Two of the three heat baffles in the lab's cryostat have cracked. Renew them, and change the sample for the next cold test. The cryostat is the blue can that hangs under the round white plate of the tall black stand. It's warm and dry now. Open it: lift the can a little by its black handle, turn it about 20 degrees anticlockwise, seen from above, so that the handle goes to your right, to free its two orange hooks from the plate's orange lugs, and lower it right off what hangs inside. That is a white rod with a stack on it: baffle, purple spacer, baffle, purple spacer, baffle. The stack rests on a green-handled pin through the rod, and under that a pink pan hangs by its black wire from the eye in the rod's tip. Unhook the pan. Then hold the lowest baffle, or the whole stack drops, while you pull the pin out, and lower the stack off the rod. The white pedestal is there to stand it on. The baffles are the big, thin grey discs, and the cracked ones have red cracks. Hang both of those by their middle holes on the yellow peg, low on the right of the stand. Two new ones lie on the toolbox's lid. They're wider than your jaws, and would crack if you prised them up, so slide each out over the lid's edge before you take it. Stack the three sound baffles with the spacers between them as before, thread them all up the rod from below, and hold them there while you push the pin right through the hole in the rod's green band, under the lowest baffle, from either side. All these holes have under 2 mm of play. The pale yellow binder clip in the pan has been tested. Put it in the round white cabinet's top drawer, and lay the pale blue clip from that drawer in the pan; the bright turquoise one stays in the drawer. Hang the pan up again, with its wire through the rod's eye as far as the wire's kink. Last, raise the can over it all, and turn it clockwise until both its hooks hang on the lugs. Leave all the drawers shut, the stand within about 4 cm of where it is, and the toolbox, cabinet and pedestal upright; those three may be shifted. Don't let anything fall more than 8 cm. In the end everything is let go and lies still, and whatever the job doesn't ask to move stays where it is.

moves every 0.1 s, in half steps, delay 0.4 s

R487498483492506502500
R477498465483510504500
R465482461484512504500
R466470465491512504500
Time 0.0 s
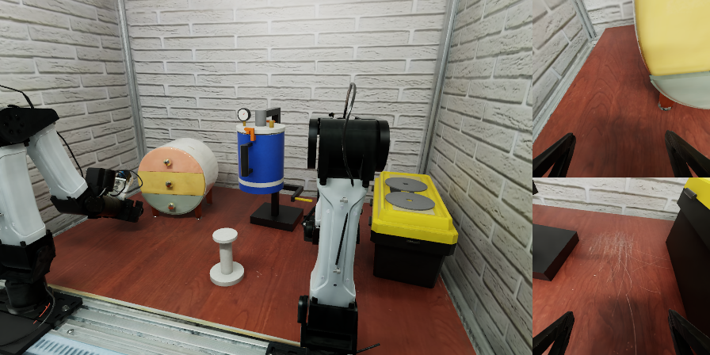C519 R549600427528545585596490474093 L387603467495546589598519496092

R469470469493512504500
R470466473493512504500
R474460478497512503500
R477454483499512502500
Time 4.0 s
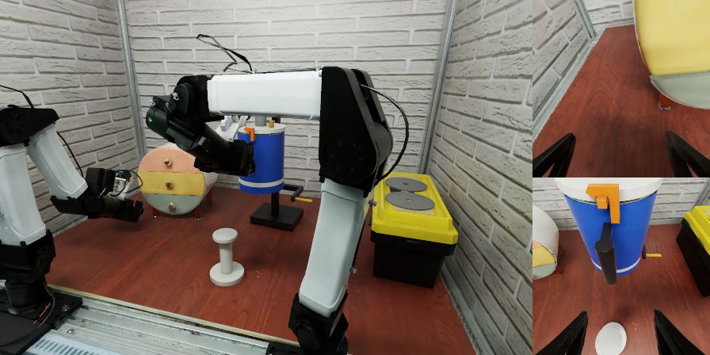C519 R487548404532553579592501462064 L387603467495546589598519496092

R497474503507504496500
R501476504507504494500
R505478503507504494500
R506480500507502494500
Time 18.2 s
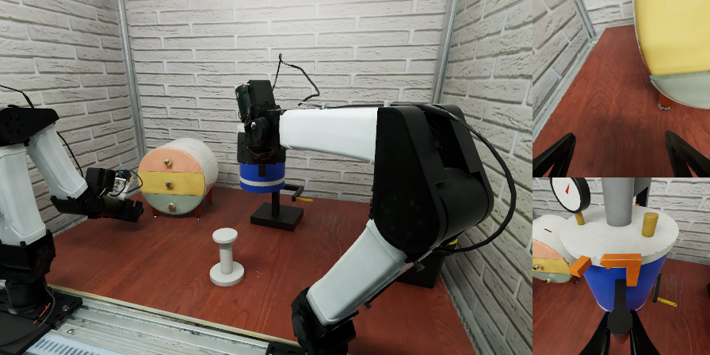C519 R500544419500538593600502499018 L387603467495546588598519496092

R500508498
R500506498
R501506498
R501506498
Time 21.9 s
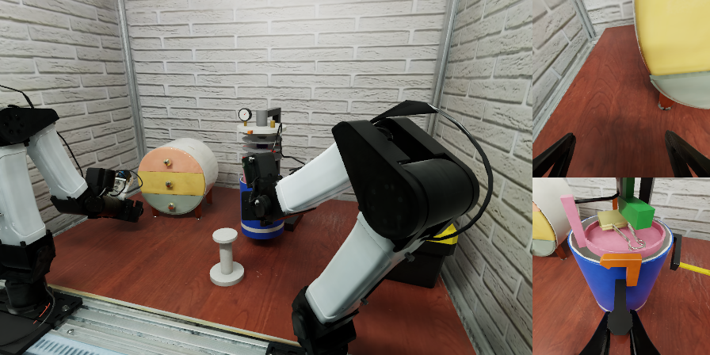C519 R501578418497541591600501503018 L387603467495546588598519496092

R494496508
R494496508
R494496508
R493496506
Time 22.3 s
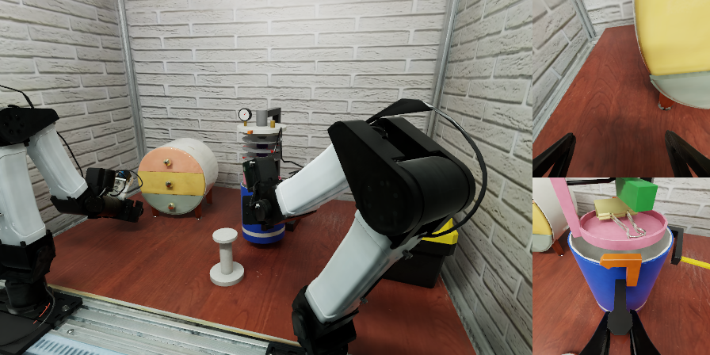C519 R501581418498543590600500503018 L387603467495546588598519496092

R495494505
R497496503
R499496502
hold
hold
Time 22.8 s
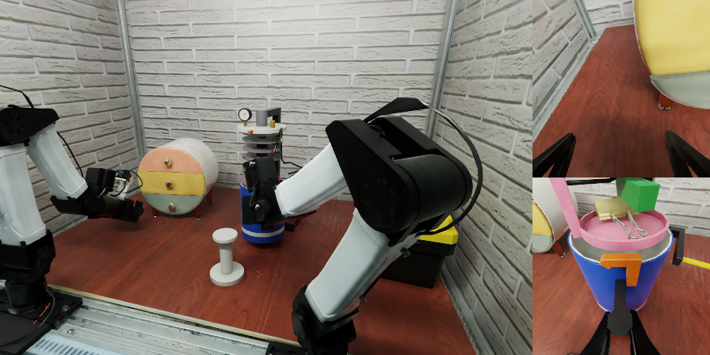C519 R501581419497542591600501503018 L387603467495546588598519496092

hold
hold
R500516498496500499490
R499530496494502501490
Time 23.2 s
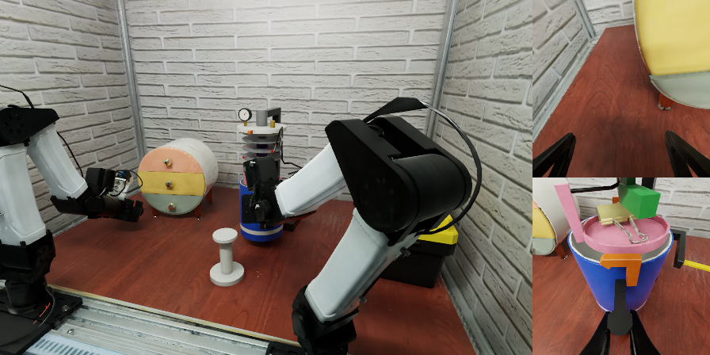C519 R500580419496541591600501504018 L387603467495546588598519496092

R503536489492506500490
R508534483494510500490
R517522469496516499490
R522516457496520499490
R527514446493522498490
R533514442493524496490
R536516439492524494490 L523494492500508498500
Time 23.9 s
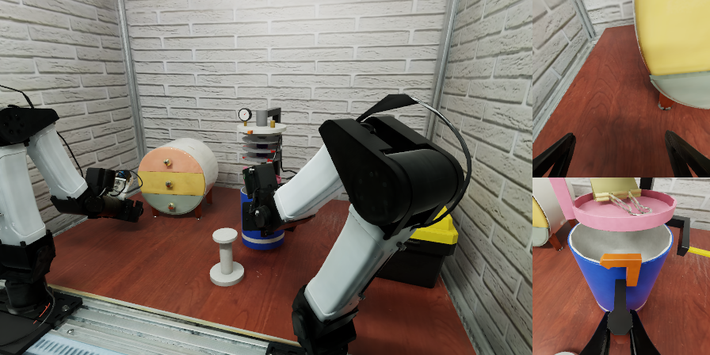C519 R501585418498544590600500503018 L387603467495546588598519496092

R539518436492524494490 L545488482499516494500
R544516439492524494490 L554482478500520494500
R547516443492524492490 L556476477502520493500
R552518445493524489490 L552478478502520491500
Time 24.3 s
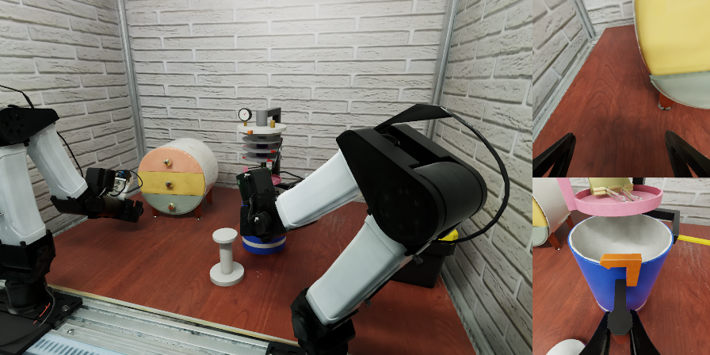C519 R501585412501544590600502498018 L387603467495546588598519496092

R555518447493524489490 L554482476500520492500
R559520448493526487490 L551482475500520492500
R563520449492526485490 L550482477500520492500
R568516452494526485490 L548484477500518492500
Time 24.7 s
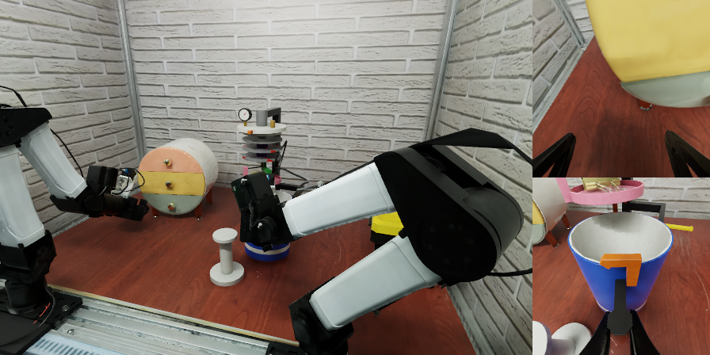C519 R503585404505544589600504492018 L394600465503545589598517488092

R573514454494526485490 L548486477500518492500
R574510460496528484490 L551484475500520492500
R572504467497528482490 L553480474500520492500
R572500473500530484490 L553478474500520494494
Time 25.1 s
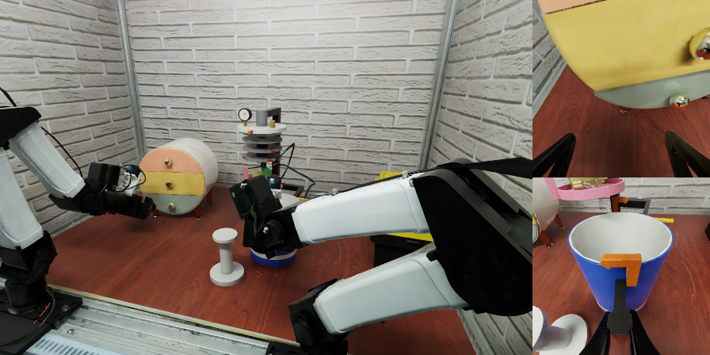C519 R507585398510544589599505487018 L401596462514543589597514478092

R571496480502530485490 L550478477500520494494
R573494486502532485490 L546480480500518494490
R575494487502532485490 L545478482500518492493
R574494491500532484490 L553472480502520491500
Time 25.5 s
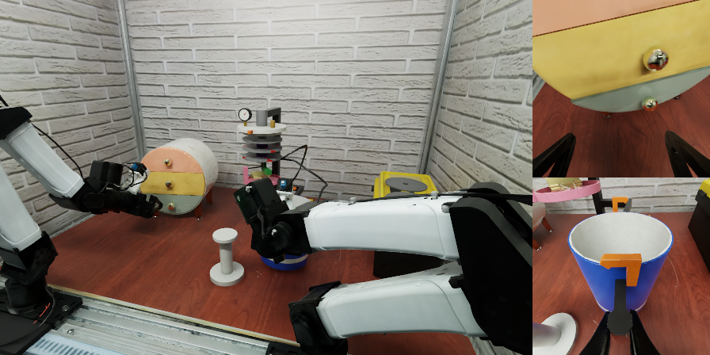C519 R513585394516544588598506479018 L409593459524541588594512469091

R568492493502532485490 L557464479504522491500
R564492498502530485490 L558460483506522490494
R559490504503530487490 L556456486506520490494
R555488513503528489490 L553456489506518490491
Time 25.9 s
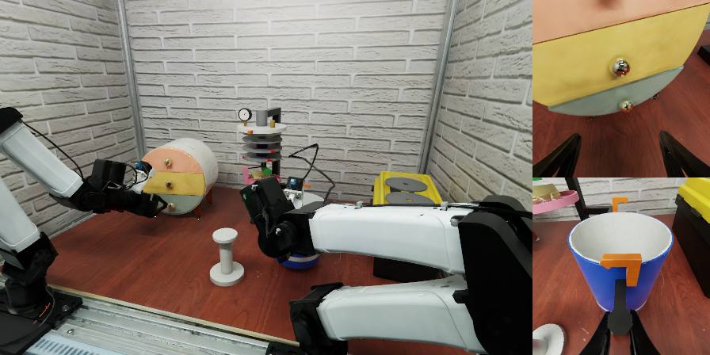C519 R519583394525542587595507470018 L416592455532541585591510460080

R552490520501526489490 L553456489506518490494
R546490525501520489490 L554454486503520489500
R537486530502516493490 L558454485503522489500
R528484538503508495490 L558452483505522488493
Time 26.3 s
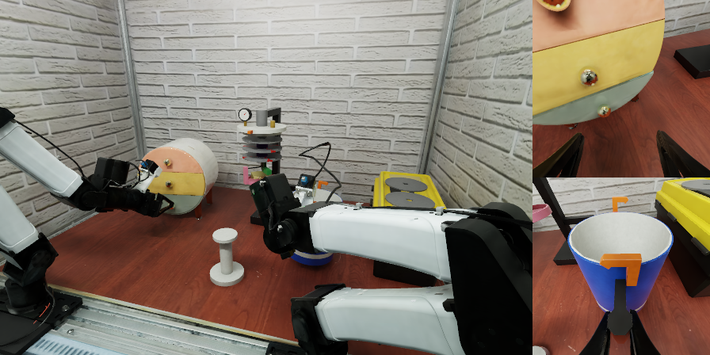C519 R526582395535540585591507459018 L424589452542539582587508451073

R524482544505506497490 L556452484505520488493
R526478553505504497490 L554454484504520491491
R526476560505502497490 L552454485504518491494
R522474561505498497490 L554452484504520491500
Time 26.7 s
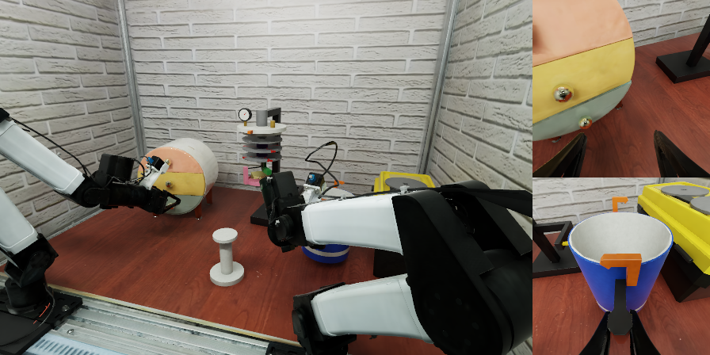C519 R533582400546539580586504449018 L431586450551537578582506443067

R513466561508496498490 L557452481504522491500
R512460571510492499490 L557454481504522491494
R514460579510492499490 L557456481504520491494
R517464576510492498490 L553462482502520491490
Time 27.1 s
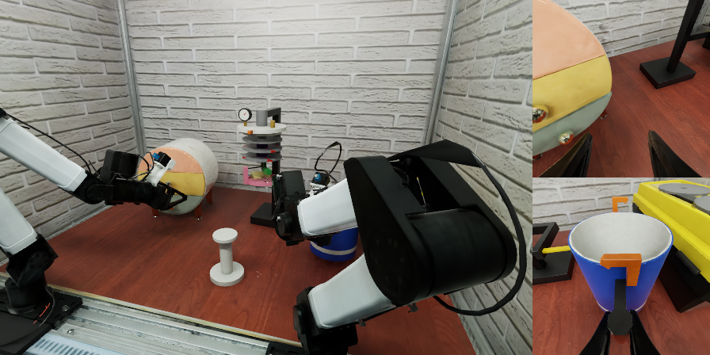C519 R538585406550540577584501445018 L439582447559535573576505436057

R513466567508492498490 L551466483500518492493
R511466565508490498490 L553466482500520492500
R512464569510490499490 L559464479500522494500
R514466571510490499490 L559464479500522494500
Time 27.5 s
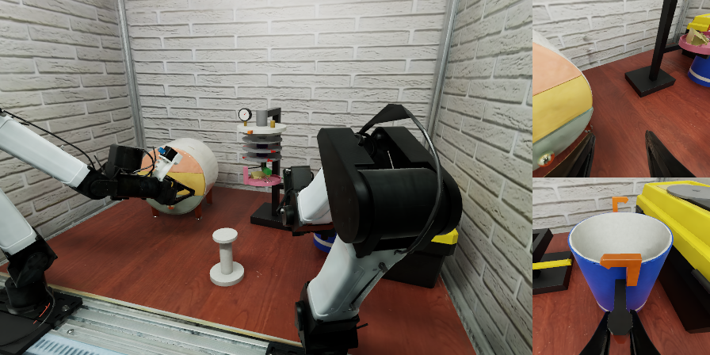C519 R542585415549541577584501446018 L446577444567531567570503428050

R515468568508492500490 L557464479500522494500
R514466563508492500490 L553468480500520494500
R513466561508492498490 L551470481500520494500
R512466557508492498490 L554468478500520494500
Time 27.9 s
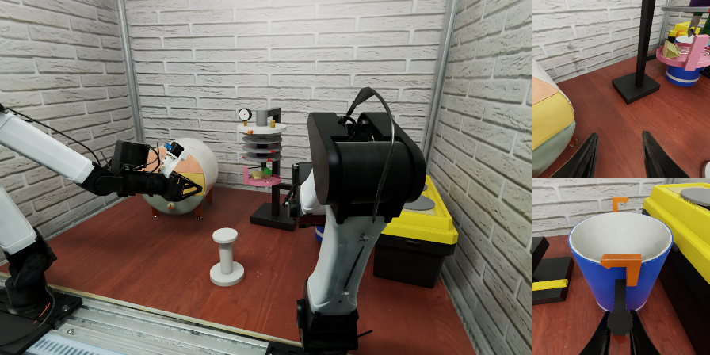C519 R545585423546541578586500449018 L454573441574529561563502422045

R514468556508492498490 L558464477500522494500
R516470556508492500490 L558462475502522493500
R517470558508494500490 L556462475502522493500
R518468555508494500490 L558462477502522493500
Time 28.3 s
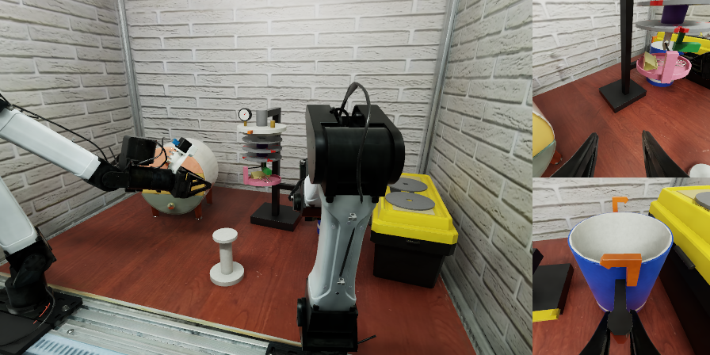C519 R548585430544542579587500451018 L460570439579527555557501418045

R518468555510496499490 L561460478502522493500
R513468542508496500490 L547468484503516495500
R515470542508498500490 L528478489501510496500
R517468543508498500490 L513488493500506498500
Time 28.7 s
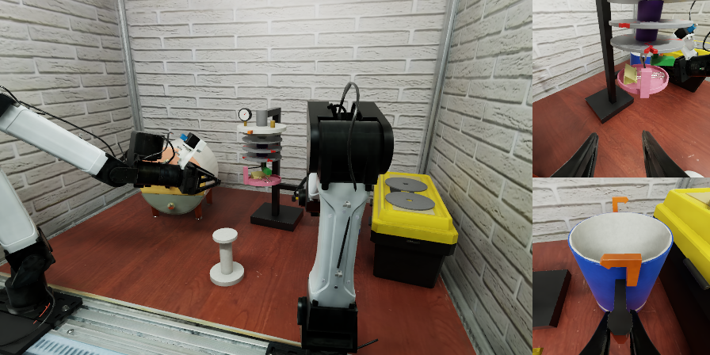C519 R552586437543543580588500453018 L469566435585524546547500412045

R516470539508500500490 L510490498
R516476537508500498490 L510490498
R510480532506500499490 L510488498
R509482535506500500490 L508490498
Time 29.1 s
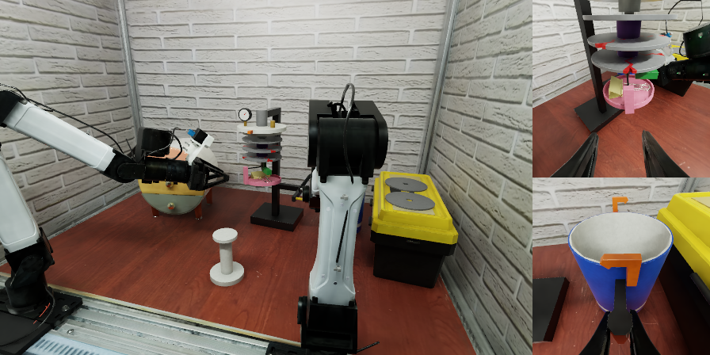C519 R554585441542542580589500454018 L475562433589522541542500409045

R508484531 L506492499
R506490525504500501490 L503498497
R505494521
R504498522500500502490
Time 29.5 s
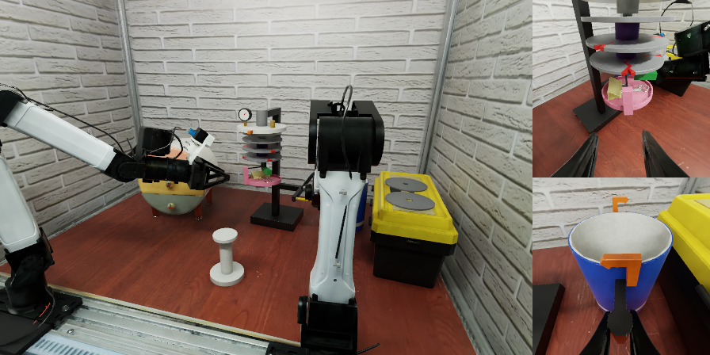C519 R557586445543542580588500453018 L475562433589522540541500409045

R503502520
R502500516
R501500510
R500498508
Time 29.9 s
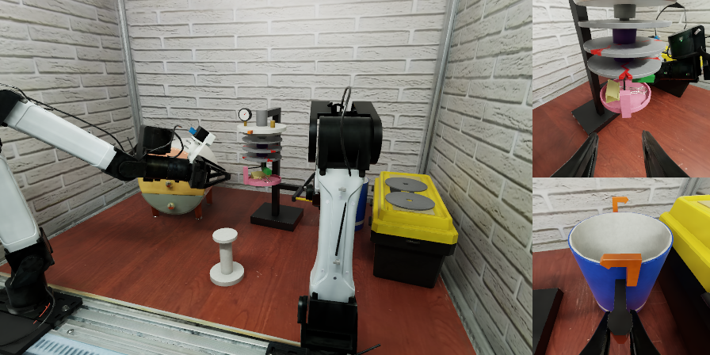C519 R558586447543541580588501453018 L476561432590522539540500408045

R500498508
R500498508
R500498508
R500498506
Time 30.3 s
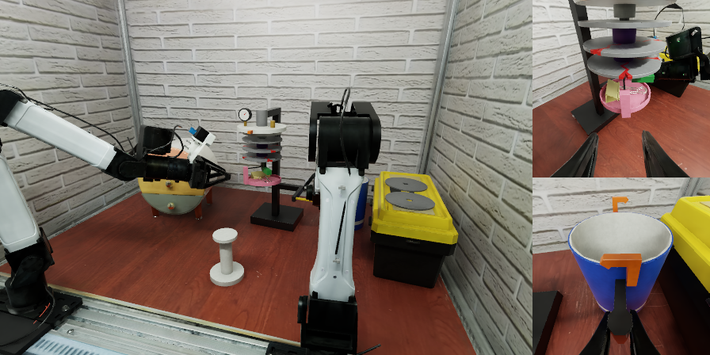C519 R558587448543541581588501453018 L476561432590522539540499408045

R499500504
hold
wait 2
R500502500498500500528
R498502500498500500528
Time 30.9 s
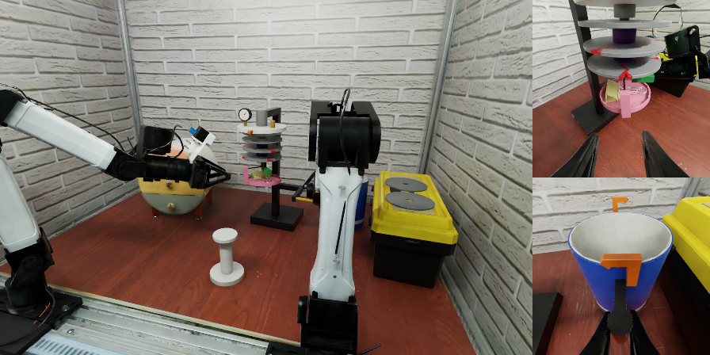C519 R558586449543541580588501453018 L476561432590522539540499408045

R498504499498498500523
R497522488492500502500
R496534483488500503500
R497534482488500503500
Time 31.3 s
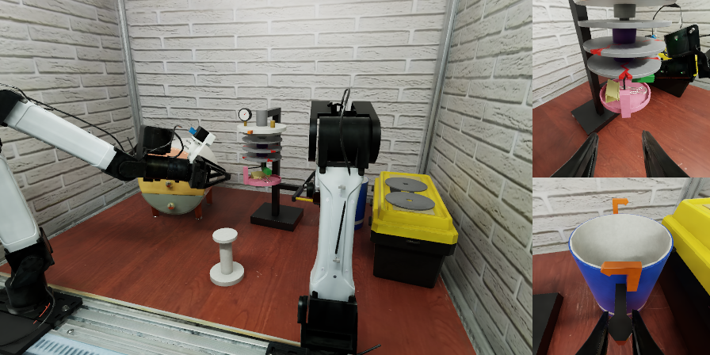C519 R559585450543540581588501453033 L476561432590522539540499408045

R497532482488500503500
R498530484488500503500
R499518490492500502500
R501508496
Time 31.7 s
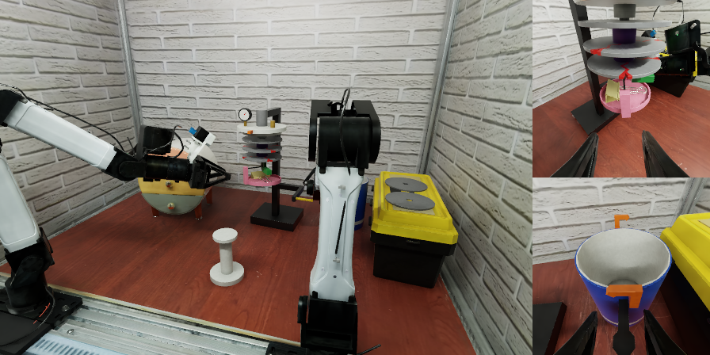C519 R559582451543537582588502453045 L476561432590522539540499408045

hold
hold
hold
hold
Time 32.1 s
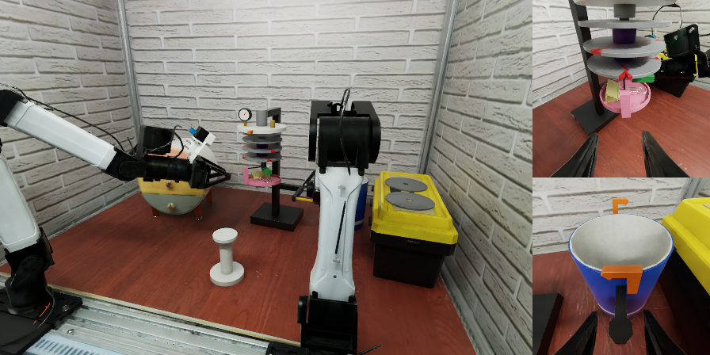C519 R558586449543542580588501453045 L476561432590522539540499408045

L517502510500496500495
L536506518500492500495
L551508520500492502495
L549506521502492500500
L540498519502494500500
L531494517503494497500
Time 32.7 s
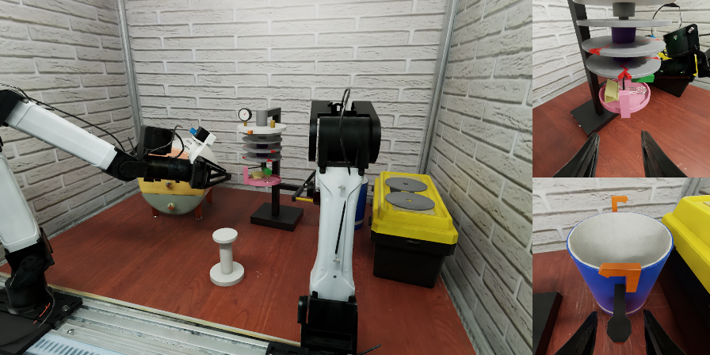C519 R559586449543542580588501453045 L477562432590523538540499408041

L526490514
L521492511
L515492511
L514490513501498498500
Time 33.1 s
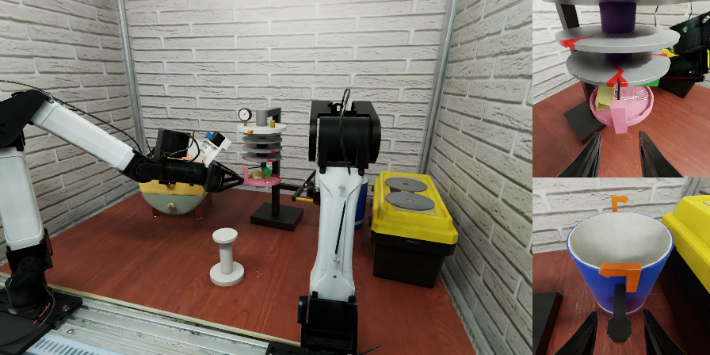C519 R559586449543542580588501453045 L485565434588525539541499409038

L516488513
L518490512
L517496510
L510500506
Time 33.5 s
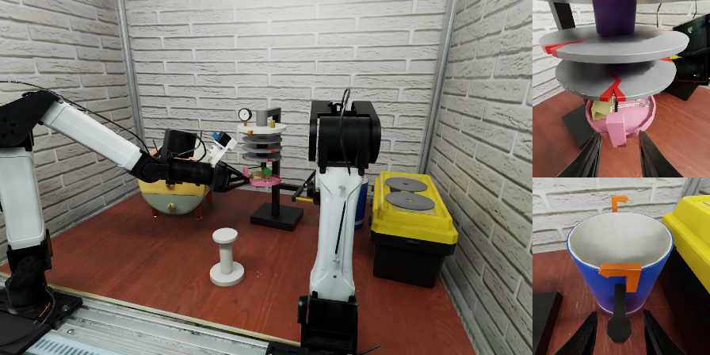C519 R559586449543542580588501453045 L488565435588525540541499409038

L505502505
L501500504
L501500504
L501500504
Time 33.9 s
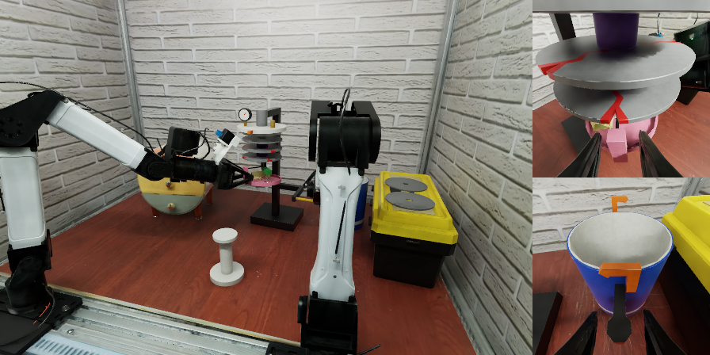C519 R559586449543542580588501453045 L491564436588524540541500409038

L501500504
L501500504
hold
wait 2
L500502500500502500493
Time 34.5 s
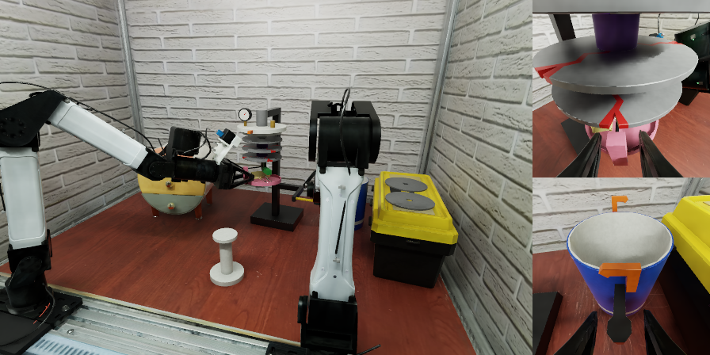C519 R559586449543542580588501453045 L491563437588524540542500409038

L500502500500502500493
L500500500500502500486
L498500500500500500486
L498500500500500500486
L499500502500500500488
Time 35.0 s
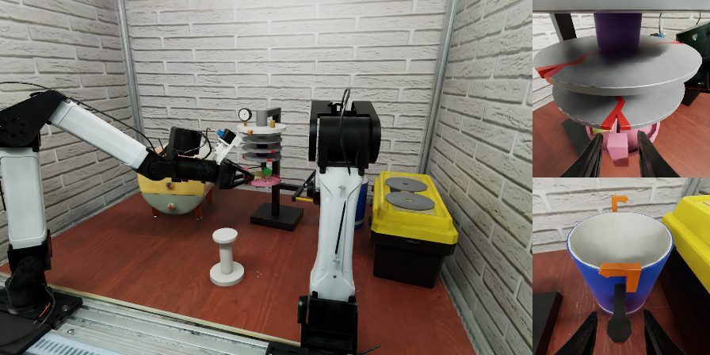C519 R559586449543542580588501453045 L491564437588524541542500409033

L498498500502500500490
L500498500502500500491
L500500500500500500495
L500498500500500500495
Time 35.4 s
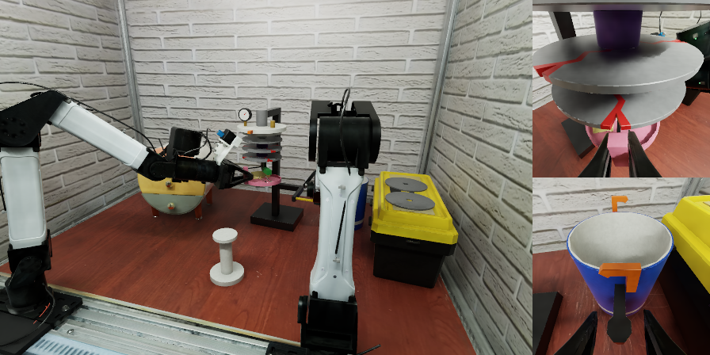C519 R559586449543542580588501453045 L491564437588524541542500409015

L500500500500500500495
hold
hold
hold
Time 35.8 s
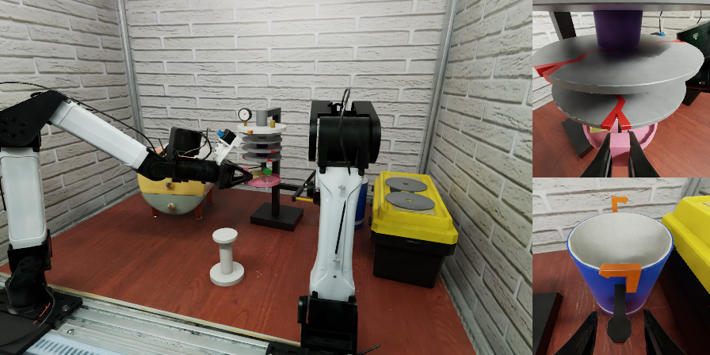C519 R559586449543542580588501453045 L491564437588524541542500409014

L496496499
L493494498
L490494494
L487492491
L481492488
L474492488
L473492484
L471494485
L471496485
L469498485
L474498488
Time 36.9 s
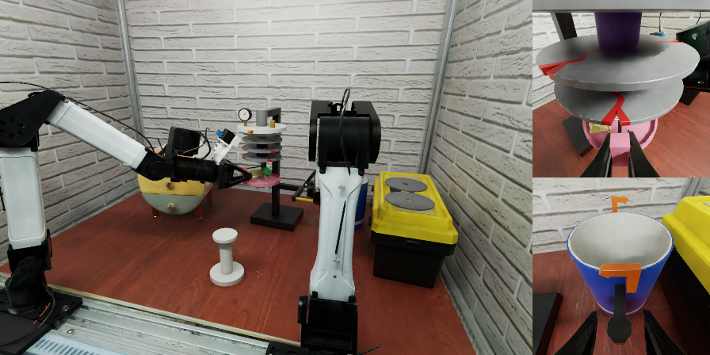C519 R559586449543542580588501453045 L490564437588524541542500409014

L481492490
L488478493504502493490
L490472494506502492490
L490470494506502490490
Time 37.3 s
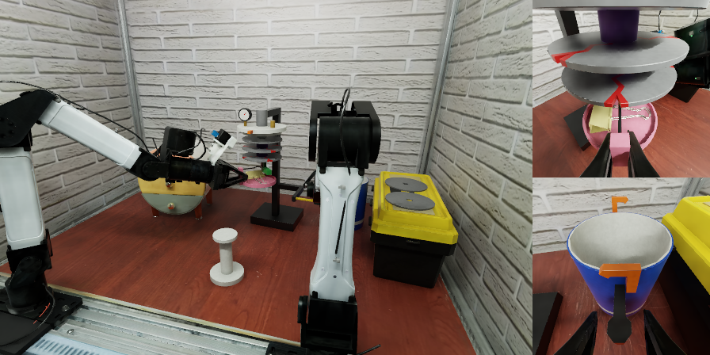C519 R559586449543542580588501453045 L488564435588525541543499410014

L490468494506502490490
L493470496506502490490
L498474499506502492490
L500484500503502495490
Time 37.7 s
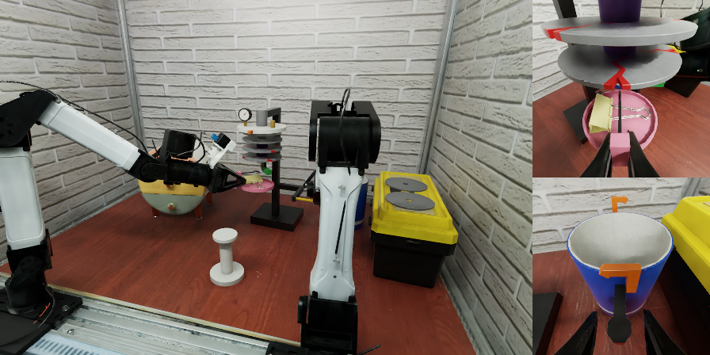C519 R559586449543542580588501453045 L487567435587528541543499410014

L500496500
hold
hold
hold
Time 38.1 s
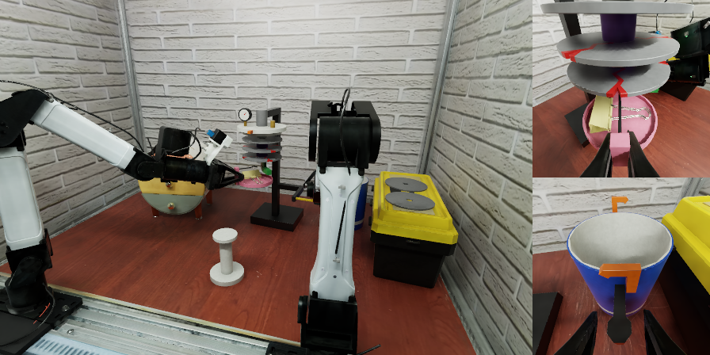C519 R559586449543542580588501453045 L485563434588525540542499409014

L477504498
L453506495500498500490
L437508495
L437504497502496500490
L444502498
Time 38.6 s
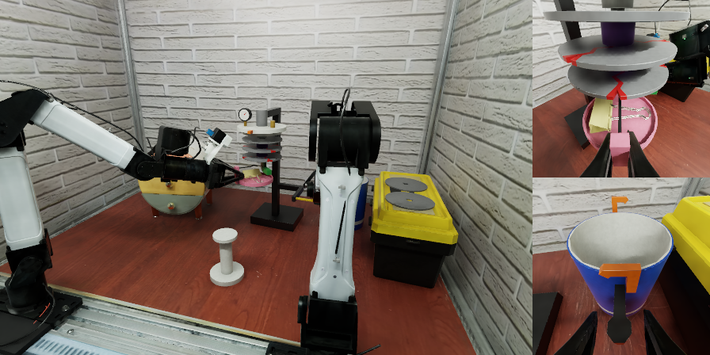C519 R559586449543542580588501453045 L485563434589524540541499409014

L446506497502498500490
L450508496
L456510497500498502490
L453510495
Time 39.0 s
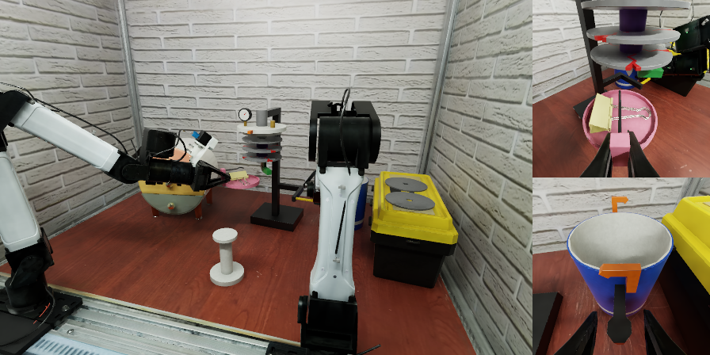C519 R559586449543542580588501453045 L475564434587524542544499410014

L448514497500498502490
L444518498499496502490
L450520496
L453520495497498505490
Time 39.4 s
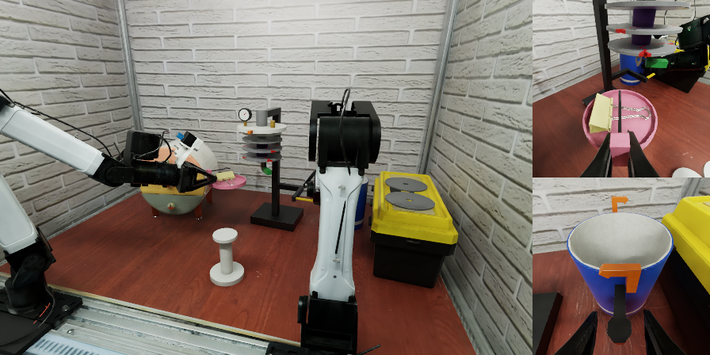C519 R559586449543542580588501453045 L467565434587523544546499411014

L455522493497498505490
L449528494495498505490
L445534495494498508490
L448534497494498508490
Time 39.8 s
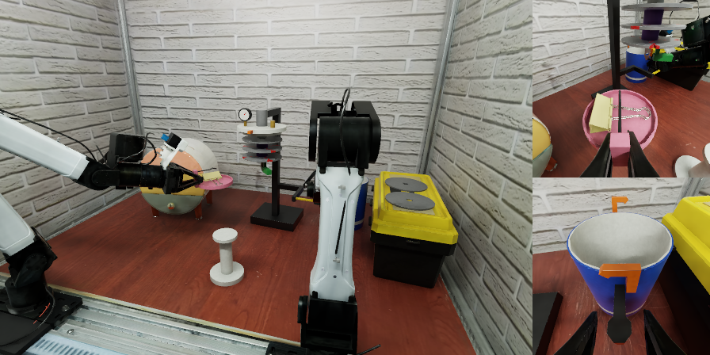C519 R559586449543542580588501453045 L457565434585521548549499413014

L455534495494498508490
L456534491491498506490
L450538492491498506490
L447538495491496506490
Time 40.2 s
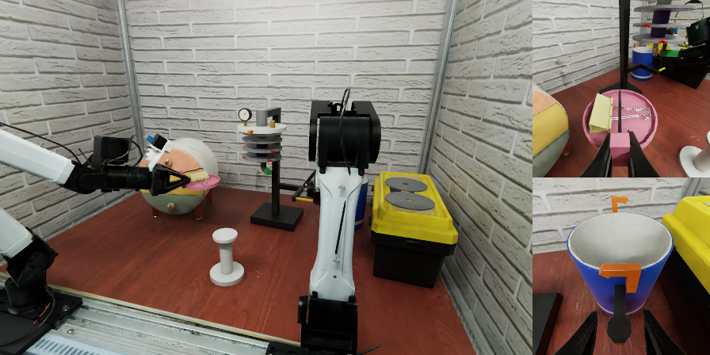C519 R559586449543542580588501453045 L447566435583520551552500415014

L448538497491496506490
L455538495491498506490
L459538494491500506490
L457540494491500504490
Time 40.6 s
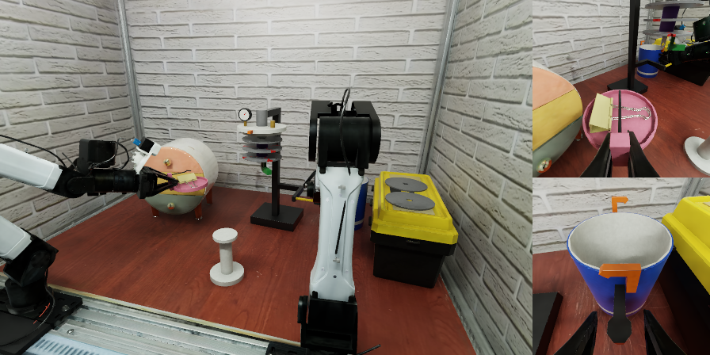C519 R559586449543542580588501453045 L439568435581520555556500417014

L451540494491498504490
L453540495491496504490
L457536494491498504490
L462536495491500504490
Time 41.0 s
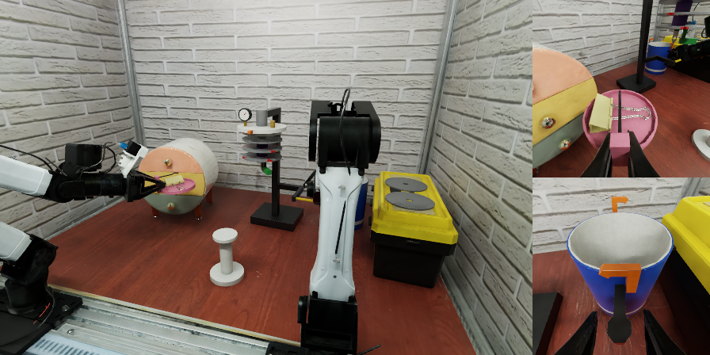C519 R559586449543542580588501453045 L430570436578520559560501420014

L460538496490498502490
L458542496490498502490
L454542499492496502490
L457536501492496502490
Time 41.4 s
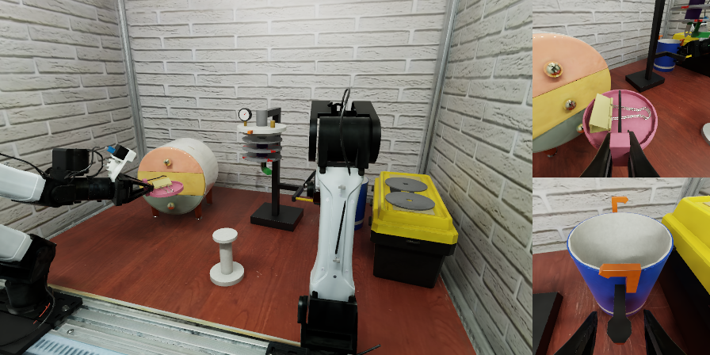C519 R559586449543542580588501453045 L421573437575520563564502423014

L463532501494498501490
L464530503496498501490
L462534506496498501490
L456536507496496501490
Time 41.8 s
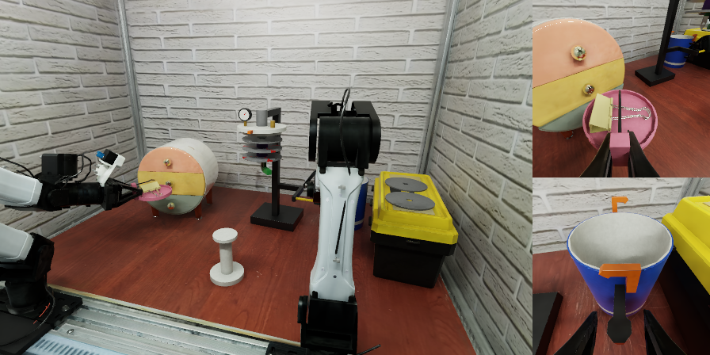C519 R559586449543542580588501453045 L412576438570521568569502428014

L454534508496496501490
L460530506498496500490
L466528505498498500490
L466532505498498500490
